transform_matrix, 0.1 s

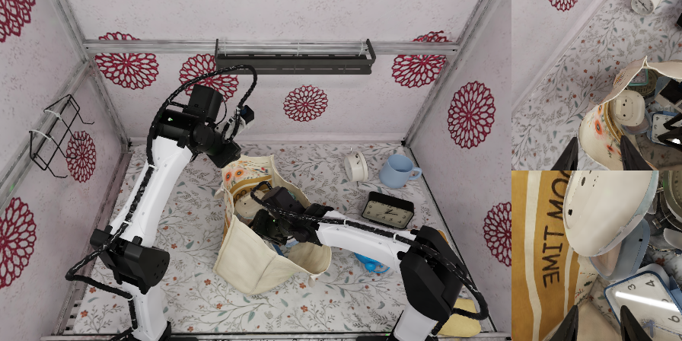R 290 54 118, 32 53 -79, -11 -80 -59, 39. L 410 118 321, 49 -35 -80, -75 -63 -18, 41. Camera -128 62 891, 64 -1 -77, -1 -100 0
right matrix: 0.941 -0.108 0.319 0.290 -0.272 -0.803 0.530 0.054 0.199 -0.585 -0.786 0.118; gripper: 0.039
left matrix: 0.440 -0.754 0.488 0.410 -0.689 -0.632 -0.355 0.118 0.576 -0.180 -0.798 0.321; gripper: 0.041

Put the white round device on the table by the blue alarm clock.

right matrix: 0.811 -0.346 0.472 0.311 -0.566 -0.670 0.480 0.056 0.150 -0.657 -0.739 0.116; gripper: 0.047
left matrix: 0.440 -0.753 0.489 0.410 -0.689 -0.632 -0.354 0.119 0.576 -0.181 -0.797 0.321
